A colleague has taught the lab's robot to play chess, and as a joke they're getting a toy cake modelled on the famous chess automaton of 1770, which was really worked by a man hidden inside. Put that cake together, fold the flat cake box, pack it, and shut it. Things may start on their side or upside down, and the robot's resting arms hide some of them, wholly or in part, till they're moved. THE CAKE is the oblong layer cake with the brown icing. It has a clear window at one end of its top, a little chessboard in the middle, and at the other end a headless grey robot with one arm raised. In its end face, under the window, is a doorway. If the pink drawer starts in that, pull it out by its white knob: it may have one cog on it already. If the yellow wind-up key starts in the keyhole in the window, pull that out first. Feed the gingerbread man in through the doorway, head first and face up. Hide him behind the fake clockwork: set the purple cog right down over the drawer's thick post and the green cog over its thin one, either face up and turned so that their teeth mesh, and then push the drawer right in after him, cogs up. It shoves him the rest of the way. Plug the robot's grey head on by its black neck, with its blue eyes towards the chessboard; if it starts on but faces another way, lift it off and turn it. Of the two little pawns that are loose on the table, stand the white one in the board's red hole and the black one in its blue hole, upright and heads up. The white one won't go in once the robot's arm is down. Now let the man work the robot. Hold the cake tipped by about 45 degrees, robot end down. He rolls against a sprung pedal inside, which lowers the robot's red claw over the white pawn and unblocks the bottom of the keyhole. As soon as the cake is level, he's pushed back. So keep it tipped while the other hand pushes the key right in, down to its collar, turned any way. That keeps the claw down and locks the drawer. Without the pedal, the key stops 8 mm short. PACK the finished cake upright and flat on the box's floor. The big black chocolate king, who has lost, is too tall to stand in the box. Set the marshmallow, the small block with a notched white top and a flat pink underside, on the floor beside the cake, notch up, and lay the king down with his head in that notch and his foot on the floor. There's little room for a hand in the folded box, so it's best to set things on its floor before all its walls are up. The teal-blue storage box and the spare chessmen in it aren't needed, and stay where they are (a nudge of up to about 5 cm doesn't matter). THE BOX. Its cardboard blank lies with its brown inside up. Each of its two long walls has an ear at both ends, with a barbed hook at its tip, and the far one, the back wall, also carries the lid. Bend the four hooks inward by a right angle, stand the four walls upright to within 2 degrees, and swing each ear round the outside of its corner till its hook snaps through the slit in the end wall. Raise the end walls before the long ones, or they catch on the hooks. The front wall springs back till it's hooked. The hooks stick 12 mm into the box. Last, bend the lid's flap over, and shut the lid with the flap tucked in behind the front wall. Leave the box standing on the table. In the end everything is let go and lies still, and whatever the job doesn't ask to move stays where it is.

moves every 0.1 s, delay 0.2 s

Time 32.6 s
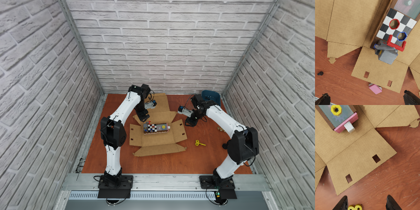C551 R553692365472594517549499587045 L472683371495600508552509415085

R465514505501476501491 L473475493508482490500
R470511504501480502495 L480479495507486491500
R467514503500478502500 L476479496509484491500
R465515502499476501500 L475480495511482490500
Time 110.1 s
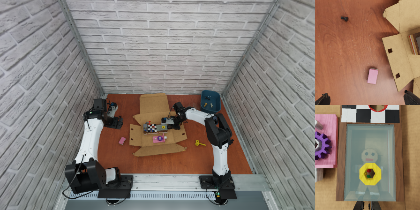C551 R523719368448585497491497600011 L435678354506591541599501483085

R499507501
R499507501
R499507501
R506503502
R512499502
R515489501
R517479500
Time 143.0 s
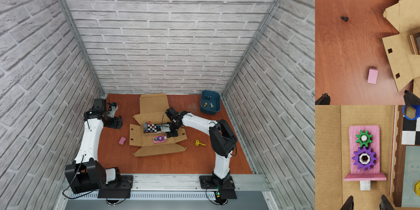C551 R519713350466594498489498599034 L435678354506591541599501483085

R499512498500498499500
R495531497500496499500
R494540497500496499500
R495536497499497499500
R495526498499497499500
R494515498
R495512498
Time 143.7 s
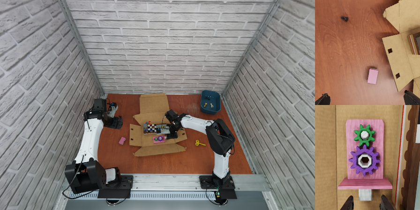C551 R519720350466594497487498599034 L435678354506591541599501483085

R496512496
R497512495
R497512495498498498500
R497513495498498498500
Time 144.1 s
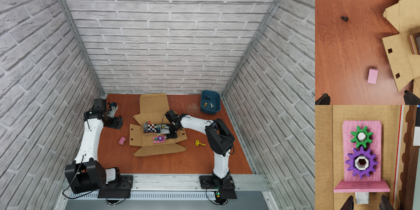C551 R519720351465594499487496599034 L435678354506591541599501483085

R497512495498498498500
R497512495498498498500
R497512495498498498500
R498513495498498498500
R498513495498498498500
R498511496
R498509497
R498509497
R498509497
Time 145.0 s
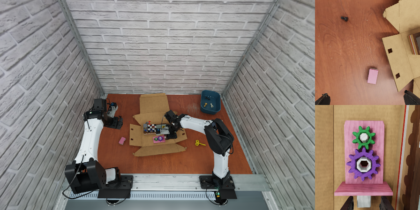C551 R518721350466594498486497599034 L435678354506591541599501483085

R499509497
R499507498
R500504499
hold
hold
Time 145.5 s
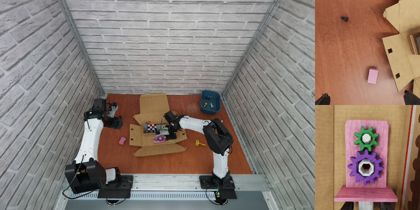C551 R518722350467594497485498599034 L435678354506591541599501483085

hold
R500502500
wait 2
R500501500500500500495
R500501500500500500495
R500501500500500500490
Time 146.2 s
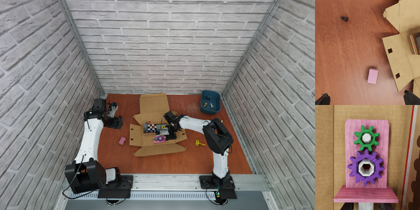C551 R518723350467594496485498599033 L435678354506591541599501483085

R500501499500500500490
R500501499500500500490
R500501499500500500490
R501501499499500500491
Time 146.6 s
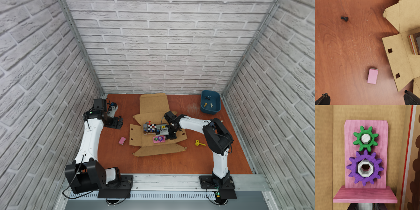C551 R518723350466594497485498599020 L435678354506591541599501483085

R501501499499500500492
R501501499499500500495
R501501499499500500495
R501501499499500500505
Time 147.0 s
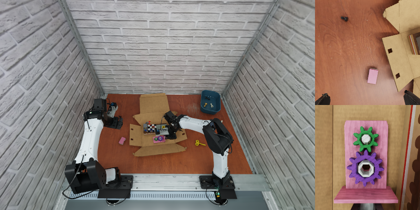C551 R518723350466594497485498599015 L435678354506591541599501483085

hold
hold
hold
hold
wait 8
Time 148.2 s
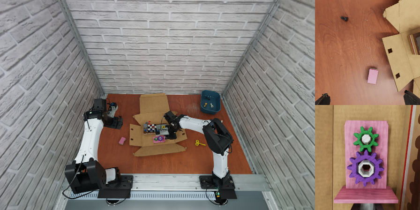C551 R518723350466594497485498599015 L435678354506591541599501483085

R501492499
R501483499
R504473502500501499500
R506464506501501499500
R517456518503502497500
R528451529505502495500
R537454534506502493500
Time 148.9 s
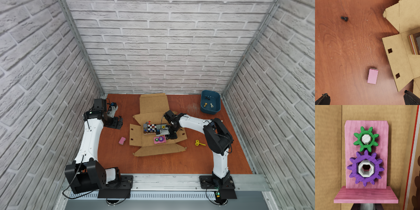C551 R519720349469595492485503599015 L435678354506591541599501483085

R541461532506501491500
R540469529506501490500
R531476522506500492500
R531483522505500492500
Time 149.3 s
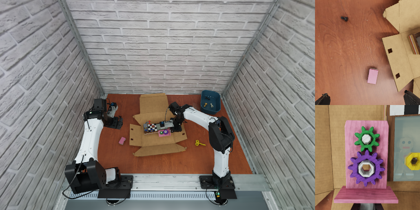C551 R529710358474597495488502599015 L435678354506591541599501483085

R534490522503500490500
R531491522503500491500
R530496522504500491500
R528500519503500492500
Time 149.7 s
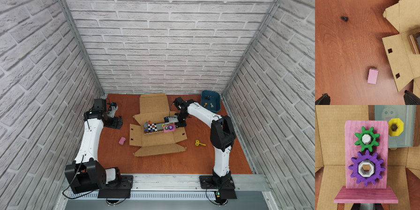C551 R538707365481598497490501599015 L435678354506591541599501483085

R520499514503499494500
R513502512504499496500
R509506509504500496500
R506505507504500497500
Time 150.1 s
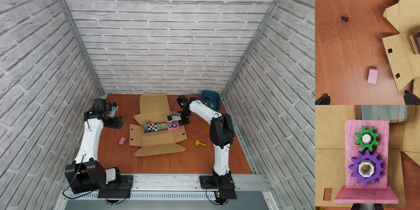C551 R545708369486599497490501600015 L435678354506591541599501483085

R504507506503500498500
R504507506503500498500
R503507506504500499500
R503507505504500499500
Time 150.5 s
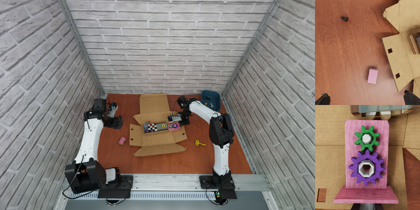C551 R546711370488599497490501599015 L435678354506591541599501483085

R501505505503500501500
R497502507504500503500
R496501507503500504500
R497500505503500503500
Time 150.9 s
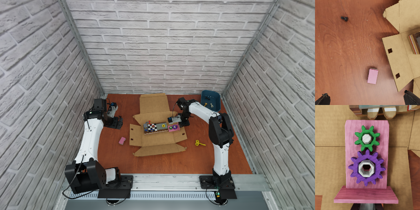C551 R546714370488599497490501599016 L435678354506591541599501483085

R497498505502500502500
R498498504
R498497504
R499497504
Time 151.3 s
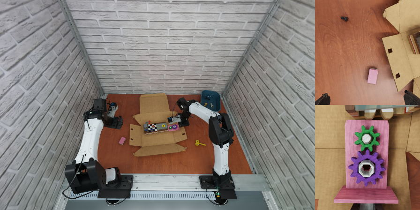C551 R546715370486599498490501599016 L435678354506591541599501483085

R499497504
R499497504
R499497504
R499497504
R498497504
R499497504
R499497503
R499497503
R499498503
R499497502
R499497502
R499498502
R499497502
R499497502
R499497502
R499497502
R499498502
R499498502
R499498502
R499498502
R499497502
R498497504
R498497505
R498496505
R498496505
R499496504
R499496504
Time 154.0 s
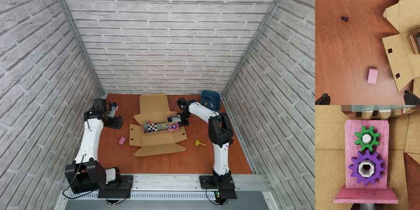C551 R545715371486599498490500599016 L435678354506591541599501483085

R499496504
R499496504
R499496504
R499496503
R499497501
R500498500
hold
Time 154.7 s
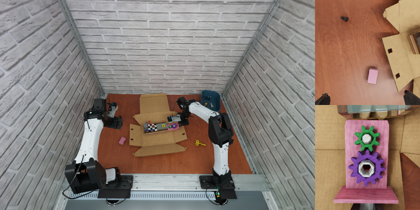C551 R545715372486599499490499599016 L435678354506591541599501483085

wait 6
R497500499500499502500
R494502499500499504500
R492503499500499506500
R493504499500500505500
R492506498500500506500
R489507498499500508500
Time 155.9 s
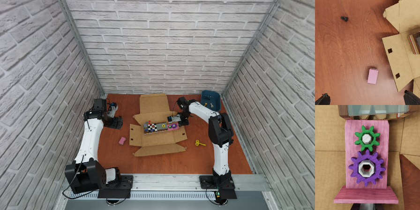C551 R545715372484599499489499599016 L435678354506591541599501483085

R488507498499500509500
R488506498500499508500
R486506498500499509500
R485507497500499509500
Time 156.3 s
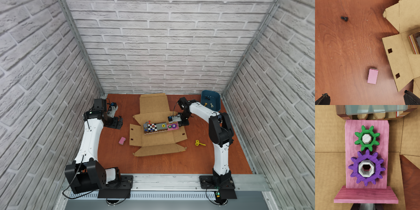C551 R545716372481598499490500600016 L435678354506591541599501483085

R484508497499499510500
R485506497499499509500
R485506496499499508500
R483506496499499508500
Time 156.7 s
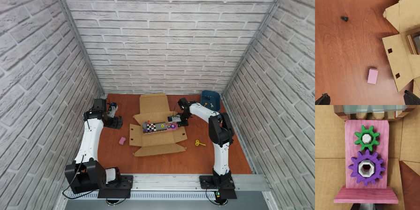C551 R543717372476597499490499600016 L435678354506591541599501483085

R482507496499499508500
R484506496499499507500
R482506495499499506500
R481506495499499506500
